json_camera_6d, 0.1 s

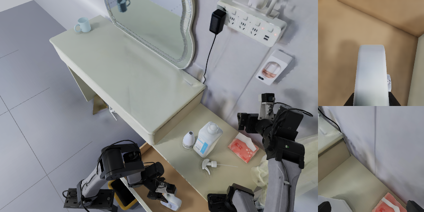R 361 37 738, 0 -35 94, 100 4 1, 92. L 39 444 918, 64 70 30, -39 64 -66, 33. Camera 932, 0 -56 -83
{"right": {"position": [0.361, 0.037, 0.738], "rotation": [0.041, -0.935, -0.352, 0.999, 0.039, 0.014], "gripper": 0.092}, "left": {"position": [0.039, 0.444, 0.918], "rotation": [0.656, -0.306, -0.690, -0.394, 0.640, -0.659], "gripper": 0.033}}

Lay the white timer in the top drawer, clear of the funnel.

{"right": {"position": [0.361, 0.037, 0.738], "rotation": [0.041, -0.935, -0.353, 0.999, 0.038, 0.014], "gripper": 0.092}, "left": {"position": [0.061, 0.443, 0.927], "rotation": [0.572, -0.322, -0.755, -0.411, 0.683, -0.603], "gripper": 0.020}}
